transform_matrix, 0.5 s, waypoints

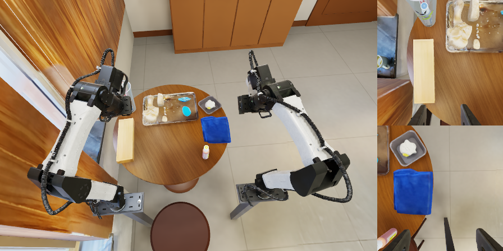R 284 -262 249, 47 0 -88, 0 -100 0, 69. L 288 238 282, 45 2 -89, 4 -100 0, 36. Camera -193 2 900, 53 -2 -85, -7 -100 -3
right matrix: 0.882 -0.002 0.471 0.284 -0.004 -1.000 0.003 -0.262 0.471 -0.005 -0.882 0.249; gripper: 0.069
left matrix: 0.893 0.042 0.448 0.288 0.038 -0.999 0.019 0.238 0.448 0.000 -0.894 0.282; gripper: 0.036

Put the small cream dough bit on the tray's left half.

right matrix: 0.882 -0.002 0.472 0.284 -0.004 -1.000 0.003 -0.262 0.472 -0.005 -0.882 0.249
left matrix: 0.836 0.010 0.548 0.259 0.006 -1.000 0.009 0.275 0.549 -0.004 -0.836 0.331; gripper: 0.037
